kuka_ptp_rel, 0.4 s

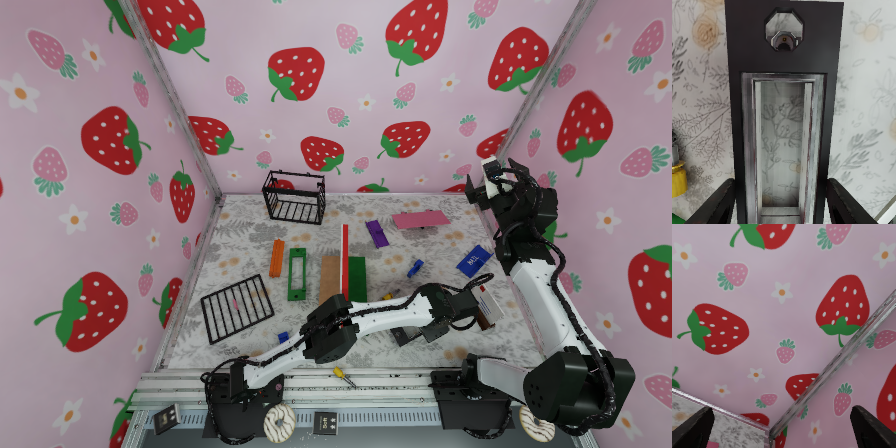R joints -7 69 60 14 -8 -34, 419 -334 423, 100 1 10, -5 -82 57, 92. L joints -76 142 129 -64 -12 -9, 161 -204 64, 24 -16 -96, -89 -43 -15, 60. Camera -117 65 878, 62 -1 -78, -1 -100 0

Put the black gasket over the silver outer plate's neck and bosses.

L: PTP_REL {A1 0.03, A2 0.01, A3 -1.24, A4 1.27, A5 0.00, A6 0.02}
L: GRIP(18.8)
